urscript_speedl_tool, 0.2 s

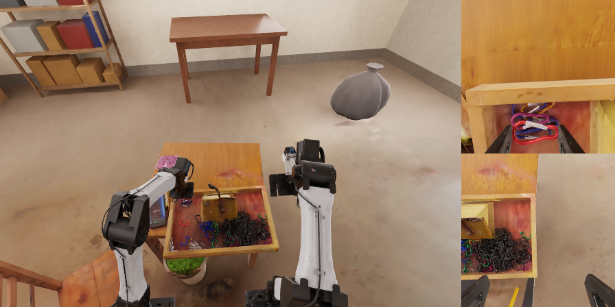R 188 574 400, -3 88 48, 100 1 4, 95. L -216 828 534, -2 96 29, 100 2 0, 46. Camera 876, 0 72 70, 100 0 0

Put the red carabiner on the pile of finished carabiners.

speedl(in_tool([0.000, 0.000, 0.000, 0.00, 0.00, 0.00]), a=5) # right
rq_move(0) # right
speedl(in_tool([-0.005, 0.000, 0.023, 0.01, 0.02, 0.01]), a=5) # left
rq_move(94) # left
